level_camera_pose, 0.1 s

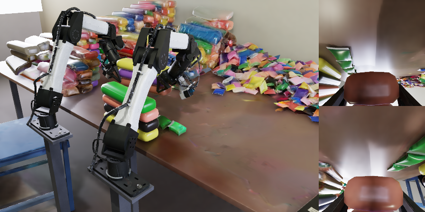R 18 421 1167, -45 81 38, -60 4 -80, 69. L -163 419 1299, 48 82 -31, 59 -4 80, 70. Camera 529, 0 40 92, 100 0 0
R505605542455581538440504420069 L459605575548582469559496580070

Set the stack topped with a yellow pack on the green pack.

R504603538454581537440503420045 L460603572548581466561497579045
